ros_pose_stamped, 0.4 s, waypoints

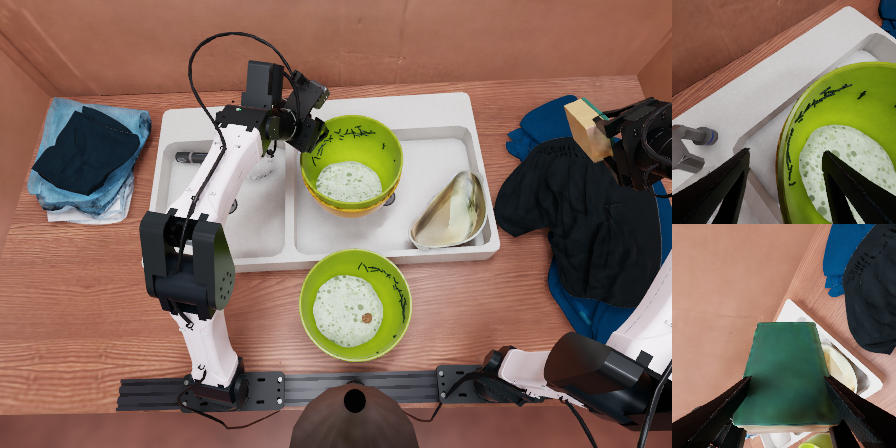R 339 -370 372, 73 16 -67, -54 -47 -70, 55. L 509 74 191, 48 -47 -74, -66 -75 5, 52. Camera 3 19 887, 38 2 -93, -3 -100 -4
right_pose: {position: {x: 0.3394, y: -0.3704, z: 0.3718}, orientation: {x: -0.800, y: 0.439, z: -0.307, w: 0.270}}
right_gripper: {position: 0.0546}
left_pose: {position: {x: 0.5089, y: 0.0740, z: 0.1912}, orientation: {x: 0.875, y: -0.322, z: 0.331, w: 0.148}}
left_gripper: {position: 0.0521}

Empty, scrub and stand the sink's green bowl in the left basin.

right_pose: {position: {x: 0.3391, y: -0.3706, z: 0.3718}, orientation: {x: -0.801, y: 0.438, z: -0.308, w: 0.269}}
right_gripper: {position: 0.0142}
left_pose: {position: {x: 0.5103, y: 0.0728, z: 0.1642}, orientation: {x: 0.882, y: -0.318, z: 0.314, w: 0.147}}
left_gripper: {position: 0.0510}
